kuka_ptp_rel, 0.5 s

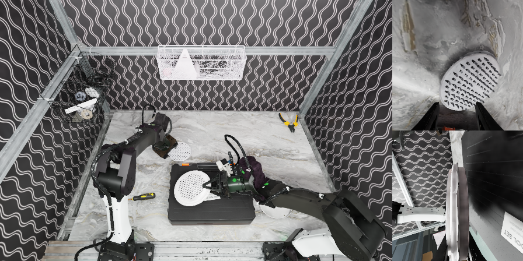R joints 38 80 32 20 -46 74, 201 7 147, 3 95 -31, -10 -31 -95, 21. L joints -14 115 84 -41 11 -62, 427 169 58, 26 -25 -93, 68 -64 36, 49. Camera -123 48 879, 64 0 -77, 0 -100 0

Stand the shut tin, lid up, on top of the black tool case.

R: PTP_REL {A1 0.03, A2 0.19, A3 -0.19, A4 0.82, A5 0.09, A6 0.09}
R: GRIP(10.4)
L: PTP_REL {A1 -0.05, A2 -0.16, A3 -0.05, A4 0.17, A5 -0.18, A6 -0.29}
L: GRIP(47.8)
